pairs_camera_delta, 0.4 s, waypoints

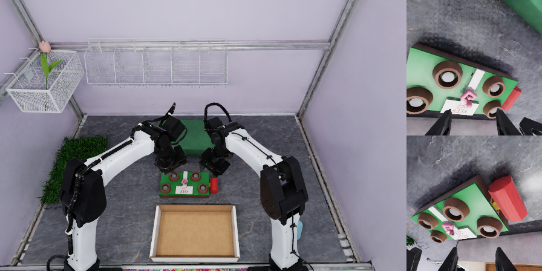R 14 145 884, -34 65 68, 77 61 -19, 40. L -95 126 889, 24 53 81, 87 -49 6, 47. Camera 864, 0 -65 -76

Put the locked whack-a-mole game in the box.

R: position x=-11 y=+12 z=+10 rotation rx=-8.5 ry=+16.8 rz=+6.7 grip=+10 | L: position x=-36 y=+27 z=+3 rotation rx=-15.3 ry=-16.3 rz=-12.6 grip=+5
